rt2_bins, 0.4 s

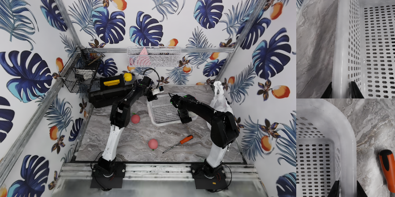R 304 -201 101, 8 -32 -94, -98 -18 -2, 21. L 516 4 104, 27 -59 -76, -96 -23 -17, 26. Camera -142 59 878, 64 1 -77, 1 -100 0

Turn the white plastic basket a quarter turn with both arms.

0 128 128 128 128 127 129 208 128 128 128 128 129 129 195
